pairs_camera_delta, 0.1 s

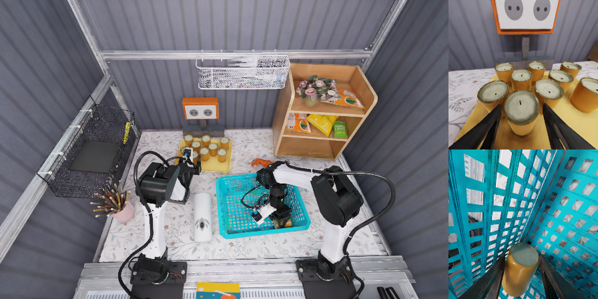R 219 303 832, 9 93 35, -39 -29 87, 53. L -158 40 1023, 13 -65 75, 99 9 -10, 61. Camera 873, -1 -63 -77

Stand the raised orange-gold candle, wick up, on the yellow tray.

R: position x=+1 y=-20 z=-26 rotation rx=+1.6 ry=-1.2 rz=-0.9 grip=-41 | L: position x=-3 y=+7 z=-31 rotation rx=-1.5 ry=-0.2 rz=+0.3 grip=-1
